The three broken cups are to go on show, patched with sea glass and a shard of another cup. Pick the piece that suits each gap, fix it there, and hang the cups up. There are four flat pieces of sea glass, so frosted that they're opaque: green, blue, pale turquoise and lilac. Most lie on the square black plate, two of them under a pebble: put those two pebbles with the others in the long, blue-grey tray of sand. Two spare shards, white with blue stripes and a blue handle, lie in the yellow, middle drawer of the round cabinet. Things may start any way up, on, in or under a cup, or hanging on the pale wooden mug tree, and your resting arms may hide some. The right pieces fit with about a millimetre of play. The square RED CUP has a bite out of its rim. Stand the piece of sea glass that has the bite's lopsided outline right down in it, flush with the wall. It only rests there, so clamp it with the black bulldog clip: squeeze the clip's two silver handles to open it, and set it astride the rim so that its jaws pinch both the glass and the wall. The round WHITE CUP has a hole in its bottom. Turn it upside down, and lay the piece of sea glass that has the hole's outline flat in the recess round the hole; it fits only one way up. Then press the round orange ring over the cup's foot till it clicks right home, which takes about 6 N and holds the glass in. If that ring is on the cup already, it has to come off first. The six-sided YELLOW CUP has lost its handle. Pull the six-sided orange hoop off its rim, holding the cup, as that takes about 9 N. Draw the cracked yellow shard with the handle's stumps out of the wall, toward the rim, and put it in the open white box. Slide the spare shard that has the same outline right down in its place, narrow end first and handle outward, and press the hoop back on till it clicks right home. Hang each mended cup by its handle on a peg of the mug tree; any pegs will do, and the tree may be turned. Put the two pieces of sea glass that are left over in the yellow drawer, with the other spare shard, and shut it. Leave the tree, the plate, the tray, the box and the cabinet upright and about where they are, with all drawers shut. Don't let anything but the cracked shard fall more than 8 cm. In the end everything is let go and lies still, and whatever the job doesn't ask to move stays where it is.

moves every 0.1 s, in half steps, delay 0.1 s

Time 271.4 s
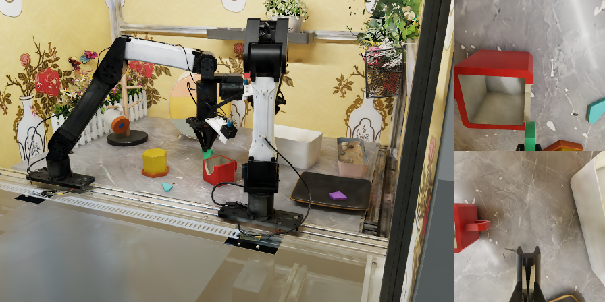C520 R524597560481596519576502565009 L483609543498600500425498434006

L508500500
L507500501
L506500500
L504500501
L504500501
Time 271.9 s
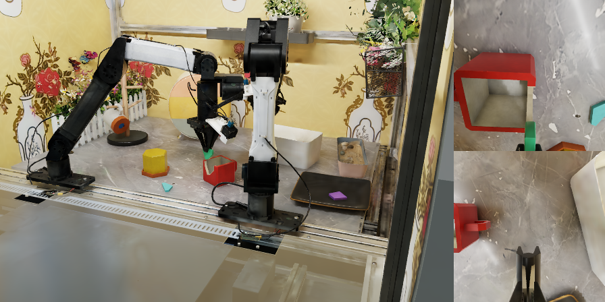C520 R524597560481596519576502565009 L484609543499600500424499435006

L504496501
L504496501
hold
hold
hold
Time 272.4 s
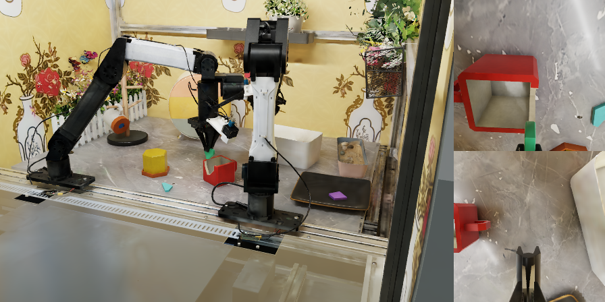C520 R524597560481596519576502565009 L485609543500600500424500435006

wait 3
L499512496500502500494
L499522493
L500532489499504501494
L499538490497504500494
L500530494
L499522496
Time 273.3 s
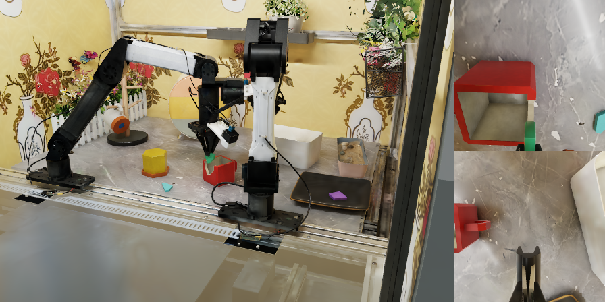C520 R524597560481596519576502565009 L485613542499600500423500436006

L501516496
L499522496
L496522496
L494522497
L497520497
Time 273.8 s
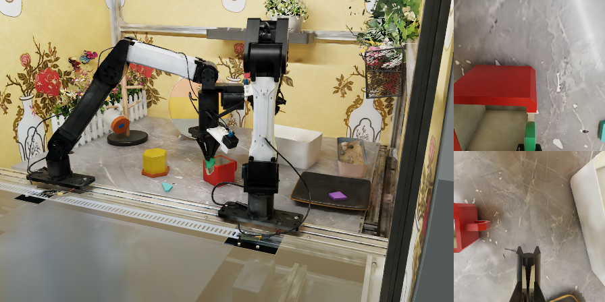C520 R524597560481596519576502565009 L486616542501600500423501437006

L496524496
L494526494
L496526496
L494522497
L494516497
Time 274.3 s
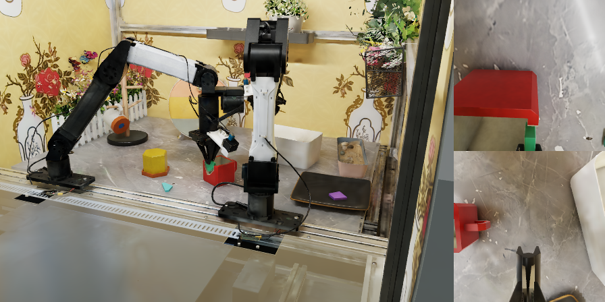C520 R524597560481596519576502565009 L486619541501600500423501437006

L493514496
L492512497
L492512497
L492510497
L493508496
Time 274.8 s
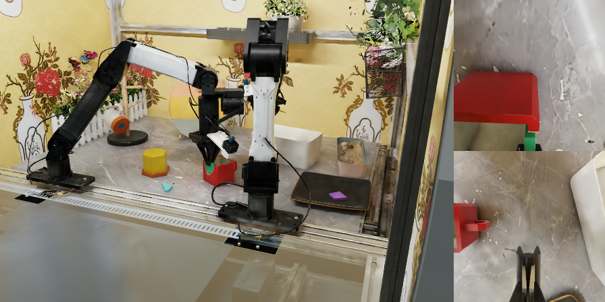C520 R524597560481596519576502565009 L485620541501600500423500437006

L497504497
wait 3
L499502499
L499504499
L499504499
L499504499
L499504499499500501514
L499504499499500501512
L499504499499500501510
